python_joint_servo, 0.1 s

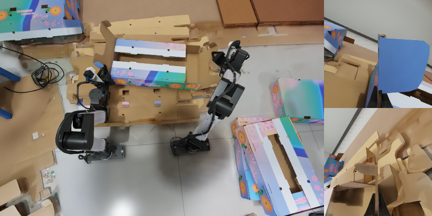R joints -33 110 72 5 -46 25, 485 -404 168, 88 28 -37, -8 -70 -71, 3. L joints -7 84 19 74 -2 -24, 388 192 232, 98 -7 16, -13 -90 41, 3. Camera -151 -29 1017, 36 -6 -93, -8 -100 3
right.servo_j([-0.583, 1.924, 1.254, 0.086, -0.801, 0.432])
right.gripper.move(0.003)
left.servo_j([-0.115, 1.470, 0.326, 1.299, -0.037, -0.423])
left.gripper.move(0.003)

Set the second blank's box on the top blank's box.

right.servo_j([-0.558, 1.880, 1.262, 0.032, -0.741, 0.381])
right.gripper.move(0.000)
left.servo_j([-0.106, 1.466, 0.326, 1.292, -0.025, -0.425])
left.gripper.move(0.000)
